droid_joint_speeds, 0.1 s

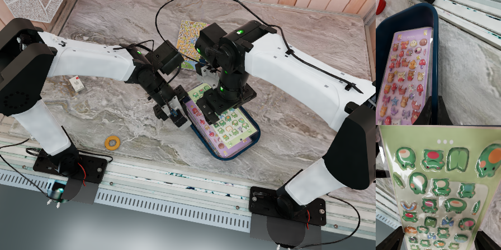R joints 48 91 77 -75 -3 2, 181 -92 133, -4 3 -100, 71 -70 -5, 88. L joints -42 96 53 -27 41 94, 173 -2 61, -26 -66 -71, -66 66 -37, 8. Camera -145 -60 725, 42 8 -91, 18 -98 0

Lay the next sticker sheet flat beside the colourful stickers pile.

[0.00, 0.00, 0.00, -0.01, -0.01, 0.00, 0.18, 0.00, 0.00, 0.00, 0.00, 0.00, 0.00, 1.00]
